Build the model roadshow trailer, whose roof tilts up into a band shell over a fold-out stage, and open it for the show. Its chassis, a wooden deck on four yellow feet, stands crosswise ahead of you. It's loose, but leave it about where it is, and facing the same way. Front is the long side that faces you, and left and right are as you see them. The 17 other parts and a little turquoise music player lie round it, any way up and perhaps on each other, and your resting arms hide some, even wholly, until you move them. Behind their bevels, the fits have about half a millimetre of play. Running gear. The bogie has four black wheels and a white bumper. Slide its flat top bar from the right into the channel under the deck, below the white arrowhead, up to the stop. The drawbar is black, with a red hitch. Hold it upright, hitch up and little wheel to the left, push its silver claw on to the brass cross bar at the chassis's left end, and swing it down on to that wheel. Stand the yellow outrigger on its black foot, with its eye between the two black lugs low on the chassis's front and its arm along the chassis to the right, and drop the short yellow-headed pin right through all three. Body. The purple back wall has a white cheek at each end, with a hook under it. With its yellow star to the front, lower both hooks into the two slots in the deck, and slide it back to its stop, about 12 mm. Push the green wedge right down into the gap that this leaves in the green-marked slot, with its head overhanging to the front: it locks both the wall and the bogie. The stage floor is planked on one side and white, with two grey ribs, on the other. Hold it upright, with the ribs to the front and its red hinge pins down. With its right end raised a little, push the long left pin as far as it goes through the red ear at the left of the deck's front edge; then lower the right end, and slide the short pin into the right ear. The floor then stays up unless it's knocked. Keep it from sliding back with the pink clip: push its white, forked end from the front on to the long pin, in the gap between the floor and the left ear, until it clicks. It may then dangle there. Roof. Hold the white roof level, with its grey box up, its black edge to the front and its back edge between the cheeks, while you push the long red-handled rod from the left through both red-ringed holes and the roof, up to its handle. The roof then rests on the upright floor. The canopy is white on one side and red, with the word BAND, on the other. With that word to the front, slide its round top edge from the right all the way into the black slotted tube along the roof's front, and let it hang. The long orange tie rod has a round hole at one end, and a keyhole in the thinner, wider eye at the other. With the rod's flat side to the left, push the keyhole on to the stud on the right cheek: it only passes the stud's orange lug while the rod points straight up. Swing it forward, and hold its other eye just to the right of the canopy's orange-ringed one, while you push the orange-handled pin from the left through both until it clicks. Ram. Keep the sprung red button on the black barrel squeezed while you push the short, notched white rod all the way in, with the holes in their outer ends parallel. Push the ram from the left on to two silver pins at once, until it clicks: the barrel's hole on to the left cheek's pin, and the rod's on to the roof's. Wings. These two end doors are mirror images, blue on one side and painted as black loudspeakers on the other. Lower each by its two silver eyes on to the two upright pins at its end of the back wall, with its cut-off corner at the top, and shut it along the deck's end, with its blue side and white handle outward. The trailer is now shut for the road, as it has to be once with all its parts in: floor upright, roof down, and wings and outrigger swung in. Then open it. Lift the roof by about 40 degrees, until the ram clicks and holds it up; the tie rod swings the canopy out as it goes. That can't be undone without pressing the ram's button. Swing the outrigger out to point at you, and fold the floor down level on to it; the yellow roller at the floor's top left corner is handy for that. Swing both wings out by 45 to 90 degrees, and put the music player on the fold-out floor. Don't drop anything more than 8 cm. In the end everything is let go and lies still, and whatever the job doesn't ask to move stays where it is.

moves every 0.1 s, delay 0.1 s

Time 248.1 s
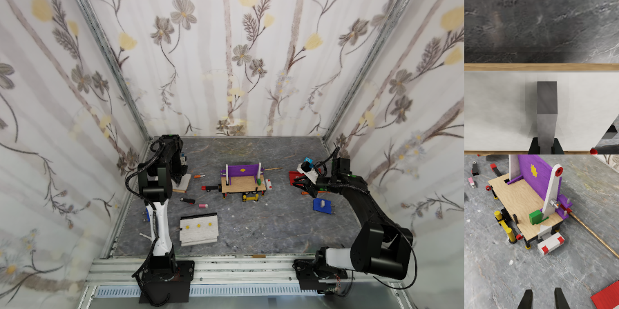C551 R569682357428557539548500588018 L432711373497597474599499485010

L497494500
L497494500
L497494500
L498494500
L498494500
L493472496504499501491
L488449493507499501491
L501429486513498500491
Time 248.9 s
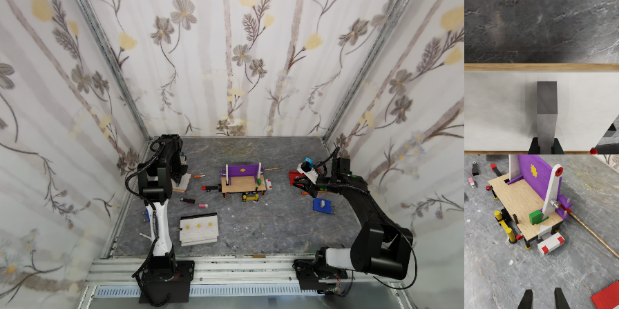C551 R569682357428557539548500588018 L432707373497597476599499485010

L513419480518497499491
L531424474521496498491
L544436470521495497491
L556452472522494496491
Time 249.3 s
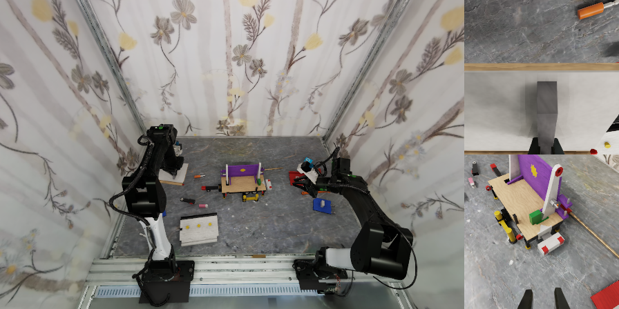C551 R569682357428557539548500588018 L436682367498600498599502486010

L561460477525492496491
L565468482528490495491
L567471488532488495491
L569480493535486495491
